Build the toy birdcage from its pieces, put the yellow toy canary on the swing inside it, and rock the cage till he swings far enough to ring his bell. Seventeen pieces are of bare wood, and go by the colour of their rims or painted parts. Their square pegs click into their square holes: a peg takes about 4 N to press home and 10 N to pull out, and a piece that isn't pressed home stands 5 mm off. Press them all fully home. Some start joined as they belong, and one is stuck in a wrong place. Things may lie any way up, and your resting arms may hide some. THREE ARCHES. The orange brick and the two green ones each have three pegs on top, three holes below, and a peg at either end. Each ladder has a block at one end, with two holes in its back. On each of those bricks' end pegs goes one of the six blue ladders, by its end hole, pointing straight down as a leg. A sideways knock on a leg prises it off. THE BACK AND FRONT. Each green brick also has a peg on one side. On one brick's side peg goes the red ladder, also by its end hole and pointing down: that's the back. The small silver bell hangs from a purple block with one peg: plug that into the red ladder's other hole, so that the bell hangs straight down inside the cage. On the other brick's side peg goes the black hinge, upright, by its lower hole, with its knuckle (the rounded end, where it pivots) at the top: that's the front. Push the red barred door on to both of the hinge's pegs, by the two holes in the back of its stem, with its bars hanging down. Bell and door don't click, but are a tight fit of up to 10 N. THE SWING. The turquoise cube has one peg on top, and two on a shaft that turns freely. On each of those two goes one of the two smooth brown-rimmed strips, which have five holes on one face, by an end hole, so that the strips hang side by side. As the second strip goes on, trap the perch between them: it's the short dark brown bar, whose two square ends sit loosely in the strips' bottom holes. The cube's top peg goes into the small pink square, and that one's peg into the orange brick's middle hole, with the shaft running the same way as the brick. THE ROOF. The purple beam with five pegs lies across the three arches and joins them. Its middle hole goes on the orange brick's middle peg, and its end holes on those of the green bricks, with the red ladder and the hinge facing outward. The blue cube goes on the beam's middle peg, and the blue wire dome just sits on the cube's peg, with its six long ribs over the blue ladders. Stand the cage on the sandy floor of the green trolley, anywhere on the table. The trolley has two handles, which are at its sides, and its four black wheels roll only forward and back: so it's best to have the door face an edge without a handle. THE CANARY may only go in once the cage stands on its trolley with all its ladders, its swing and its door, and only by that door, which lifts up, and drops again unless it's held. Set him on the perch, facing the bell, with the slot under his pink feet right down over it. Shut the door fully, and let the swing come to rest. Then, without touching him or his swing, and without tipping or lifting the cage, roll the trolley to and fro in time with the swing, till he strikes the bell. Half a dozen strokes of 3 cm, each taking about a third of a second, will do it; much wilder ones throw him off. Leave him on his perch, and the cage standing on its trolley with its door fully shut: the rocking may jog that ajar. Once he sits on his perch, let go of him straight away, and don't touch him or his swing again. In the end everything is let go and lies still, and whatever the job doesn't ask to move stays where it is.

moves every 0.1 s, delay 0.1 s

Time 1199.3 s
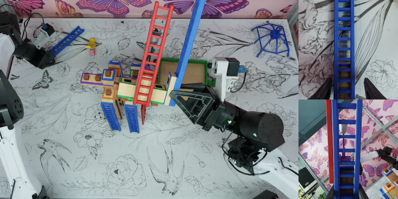C567 R510621307412462527495565576031 L404714385526591531580498440054

L501508508
L501507507
L501504506
L500501506
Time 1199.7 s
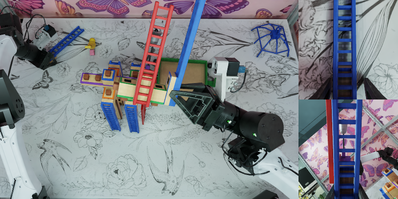C567 R510621307412462527495565576031 L405717386526591531580498440054

L499499505
L499499504
L499499504
L499499504
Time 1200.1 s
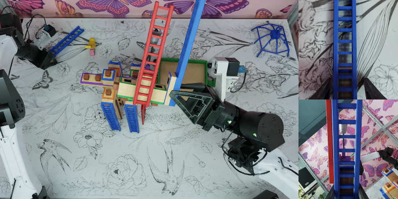C567 R510621307412462527495565576031 L405717387526591532580498440054

L499499503
L499500502
hold
hold
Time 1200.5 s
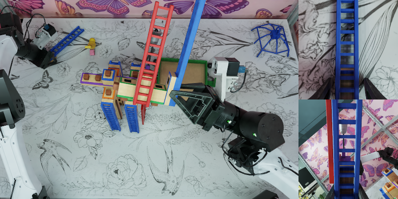C567 R510621307412462527495565576031 L404716388526591533580499440054

hold
hold
hold
L500501500499500500460
L500501499499500500460
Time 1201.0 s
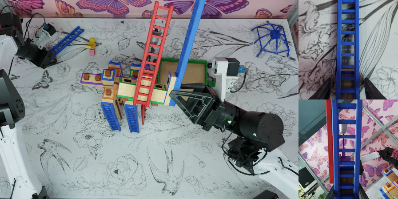C567 R510622307412462527495565576031 L404716388526591534580499440045

L500500500500500500464
L501500498499500500470
L501500499499500500470
L501500499499500500470
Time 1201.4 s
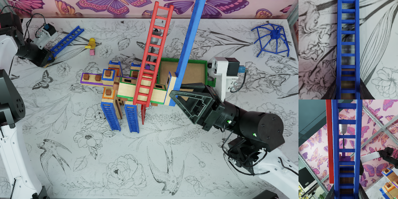C567 R510622307412462527495565576031 L404717388526591534580499440031

hold
hold
hold
hold
R497507502494500502490 L500496499
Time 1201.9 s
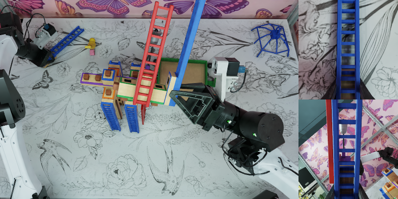C567 R510622307412462527495565576031 L404717388526591533580499440031

R494513504488501504490 L500491499
R493521507480503506490 L502474499501498498490
R492524507476504509490 L504458500503496497490
R495522508477506509490 L512439497506490490490
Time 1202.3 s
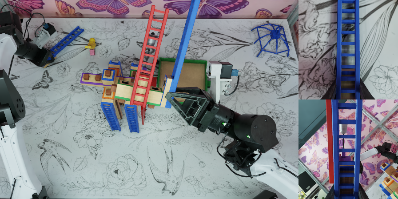C567 R508627308412464532494574567031 L405715387527591531581497441031

R497520509478507509490 L520420495510484483490
R501508507486506508490 L527405490513480477490
R503499505493505507490 L531400489515479473490
R504495503498503505490 L533407485514479471490
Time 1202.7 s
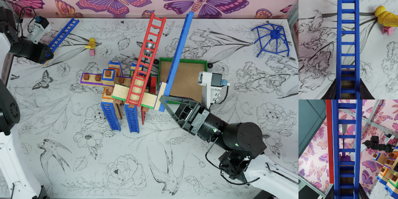C567 R506635310416468543493586551031 L409700382533587537588486455031

R503494501500502504490 L534417481512481469490
R502494498501500503490 L537424476511483467490
R501494497501500503490 L539426474511485466490
R501494497501500503490 L542425473512489466490
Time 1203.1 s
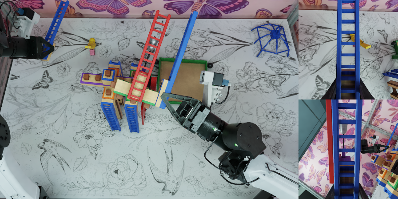C567 R506635311417467546493587549031 L419680374546574550589462474031

R501495497 L545423474513493467490
R501496498 L548424473513497467490
R500498499 L550427471513501468490
L551430468513505469490
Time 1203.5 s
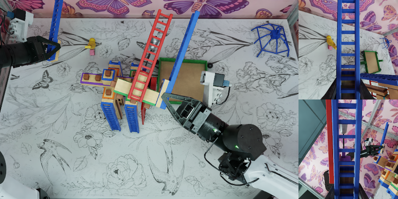C567 R507634310418465546491586550031 L432663364560555558575437481031

L551431467513509471490
L551432465513513473490
L550432462514515475490
L549435457514518478490
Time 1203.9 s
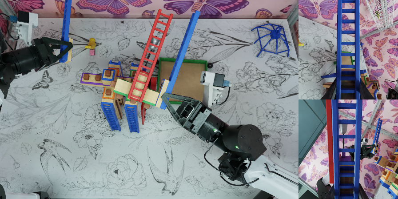C567 R507633310418465546491586550031 L447648354576533556553419475031

L547437452514520480490
L544441447513522482490
L542445442512523484490
L539452438511523487490
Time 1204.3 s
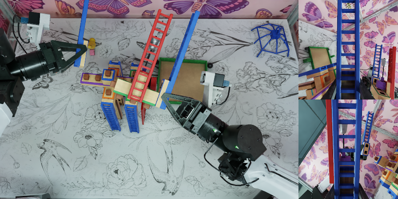C567 R507633310418465546491586550031 L462635341590513543530412464031

L537458436511523489490
L533471450510516493490
L531482466510509495490
L519488481509503497490
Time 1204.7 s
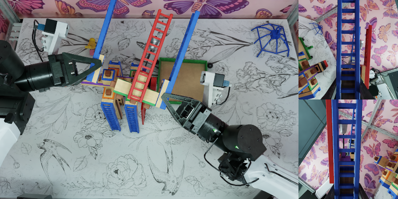C567 R507633310418465546491586550031 L474626325597502523511410458031

L507491491508500498490
L498489496509497499490
L496488496509497499490
L496489496509497499490
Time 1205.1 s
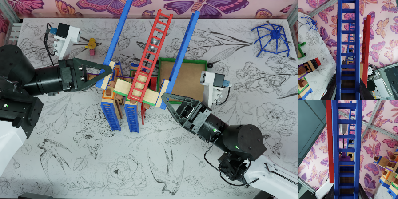C567 R507633310418465546491586550031 L479627322598501518509410458031

L496489496509497499490
L497490496508498499490
L498493497506498499490
L498497499504499500490
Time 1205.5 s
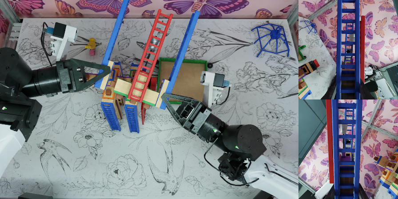C567 R507633310418465546491586550031 L478624321598499520508412452031

hold
L499501501
hold
hold
hold
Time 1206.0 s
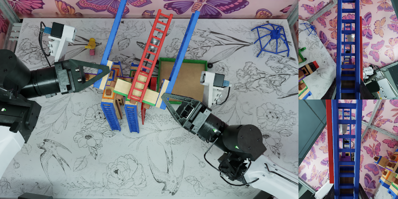C567 R507633310418465546491586550031 L478623321598498520508414450031

L503502501
L506503501499501500490
L508504502
L506504502
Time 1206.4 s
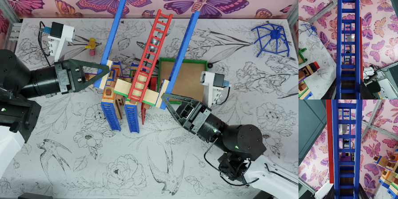C567 R506633310418465546491586550031 L478623321598498521509414450031

L506504501
L505504502
L504504501
L504504501
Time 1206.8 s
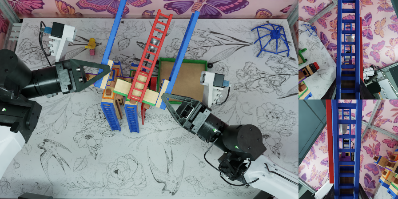C567 R506633310418465546491586550031 L478624322598498521509414450031

L504504501
L504503501
L502502501
hold
hold
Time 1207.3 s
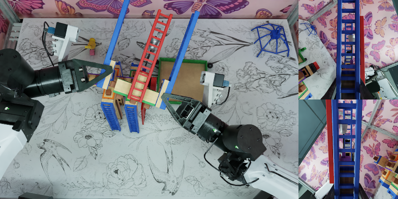C567 R506633310418465546491586550031 L479624322598498520509413451031

hold
L502501499499502500490
L503502498
L503501498
L502500497
L501500498
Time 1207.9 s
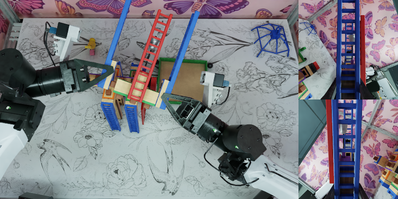C567 R506633310418465546491586550031 L480625322598498520508413451031

L501500498
L501500498
L501500498
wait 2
L502500498
L503500499
L503500499
L503500499
L503500498
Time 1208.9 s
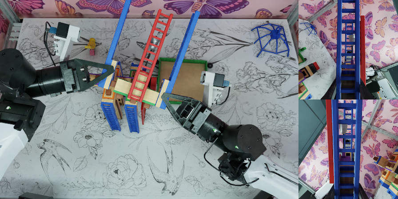C567 R507633310418465546491586550031 L480625322598498520509413451031

L503500498
L503500498
L502500498
L502500497
L502500497
L502500497
L502500498
L502500498
L502500497
L502500498
L504500497499503500490
L507501496499504500490
L507501496499504501490
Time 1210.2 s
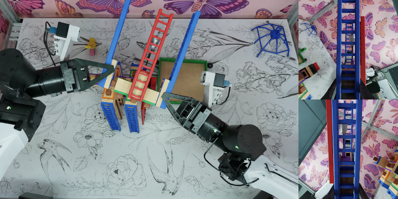C567 R507633311419465546491586550031 L480625322598498521509413451031

L507501496499504501490
L506501495499504501490
L505502495499504501490
L505502495499504501490
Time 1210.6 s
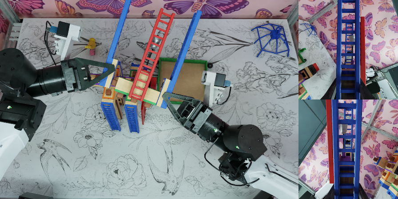C567 R507633311419464547491586550031 L480624323598498521509413451031

L505502495499504501490
L505502495499504501490
L505502495499504501490
L505502495499504501490
L505502495499504501490
L505502495499504501490
L505502495499504501490
L505502495499504501490
L504502496499504501490
L503501496499504501490
L501501496499504501490
L500500497499504501490
L498500497499504501490
L496500497499504501490
L495499498499504501490
L493499499500504501490
L493498500
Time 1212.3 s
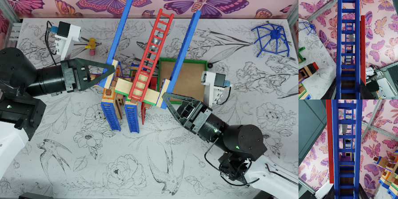C567 R507633310418465546491586550031 L480625322598498519508413451031

L494498500
L494497501
L494497502
L494497502
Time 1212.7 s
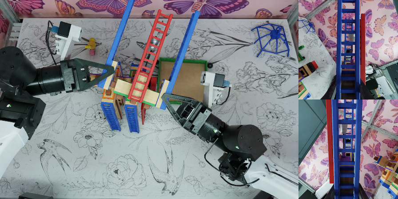C567 R507633310418465545491586550031 L480625322599498517507413451031

L494497502
L495497503
R501500502 L496497503
R501500502 L497496503
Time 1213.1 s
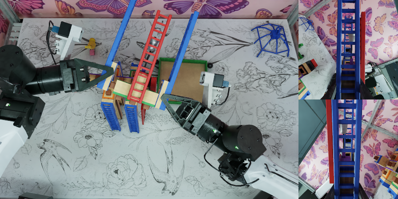C567 R506634310418465545491586550031 L480625321599499514506412452031

R502499501 L497497504501497500490
R502499501 L497498504501497499490
R502498501 L498499504
R502498501 L498499503
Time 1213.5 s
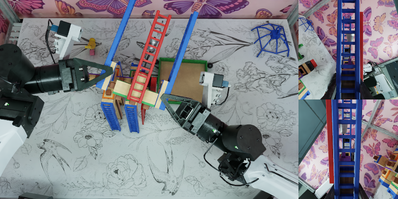C567 R506634310418465545491586550031 L480624321599499514506413451031

L499500502
L499501502
L500502501
L500502501
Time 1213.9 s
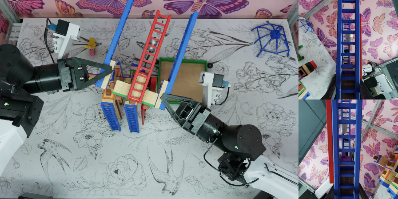C567 R506634310418465545491586550031 L479623321599498515506413450031

L500503501
L500503500
L500503500
hold
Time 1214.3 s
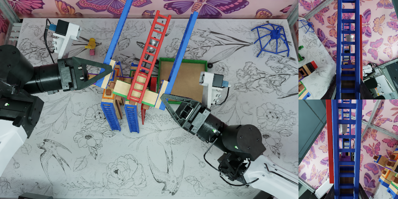C567 R506634310418465545491586550031 L479624322599498516506413451031

hold
hold
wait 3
L501500498500498500490
L501501497500495500490
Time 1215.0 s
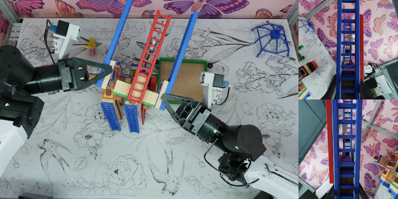C567 R506634310418465545490586550031 L479624322599498516506413451031

L501501497501495500490
L500498497501497500490
L502498498
L502499498
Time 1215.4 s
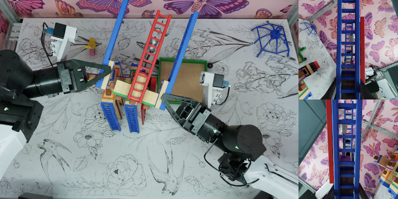C567 R506633310418465545490586550031 L478625322598498520508413452031

L502499498
L502500498
L502499498
L501499498
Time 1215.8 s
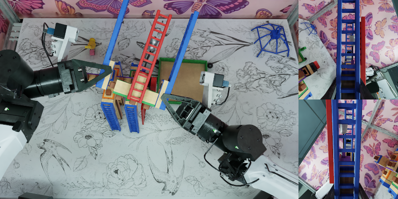C567 R506633310418465545490586550031 L479625322598498521508413452031

L500498498
L500498499
hold
hold
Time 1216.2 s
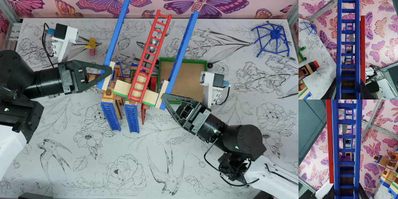C567 R506633310418465545490586550031 L479625321598498520509413452031

hold
L502499500
L503499499
L503499499
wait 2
